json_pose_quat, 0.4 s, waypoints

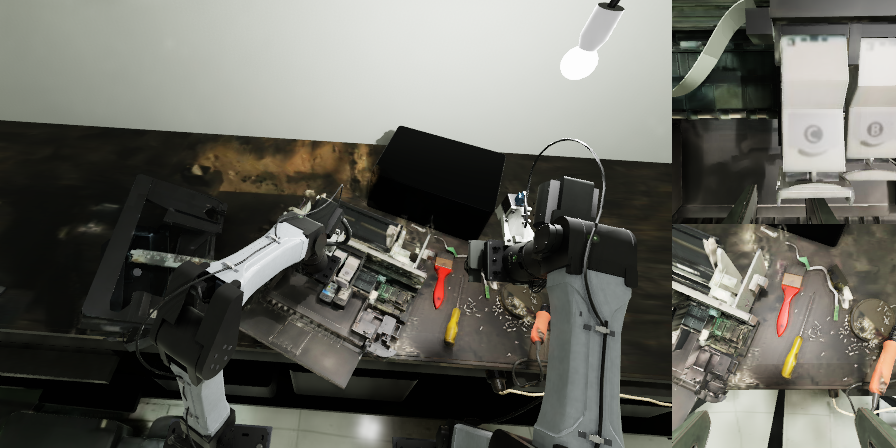R 270 -269 306, 47 2 -89, 0 -100 -2, 92. L 356 55 100, 24 -11 -96, -42 -91 0, 31. Camera -88 11 827, 64 2 -77, 6 -100 3
{"right": {"position": [0.270, -0.269, 0.306], "rotation": [0.009, -0.971, 0.002, -0.239], "gripper": 0.092}, "left": {"position": [0.356, 0.055, 0.100], "rotation": [0.029, 0.968, -0.212, 0.133], "gripper": 0.031}}

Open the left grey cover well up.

{"left": {"position": [0.370, 0.050, 0.136], "rotation": [0.042, 0.957, -0.202, 0.203], "gripper": 0.030}}
